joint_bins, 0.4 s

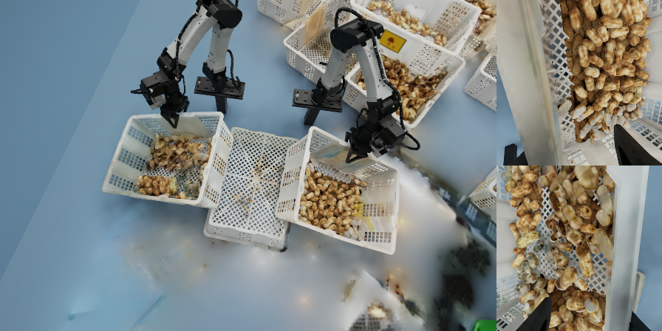R joints -44 73 38 -40 -20 59, 210 -336 243, 40 7 -91, -90 21 -38, 58. L joints 39 87 51 -45 27 -54, 262 322 255, 39 -27 -88, 92 7 39, 58. Camera 731 -8 1291, -34 -3 -94, -14 99 2

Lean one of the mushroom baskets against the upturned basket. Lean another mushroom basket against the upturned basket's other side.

126 126 127 121 131 127 155 130 129 123 123 121 128 155
